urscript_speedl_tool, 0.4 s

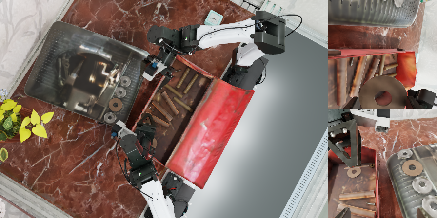R -52 1110 217, -50 44 -74, -82 2 57, 74. L -65 1154 87, 12 59 80, 21 -80 56, 51. Camera 1292, 0 99 11, 100 0 0

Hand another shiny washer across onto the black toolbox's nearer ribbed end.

speedl(in_tool([0.028, -0.058, -0.017, 0.07, 0.51, 0.03]), a=5) # right
rq_move(54) # right
speedl(in_tool([0.008, 0.093, 0.009, -0.67, -0.05, -0.15]), a=5) # left
rq_move(147) # left
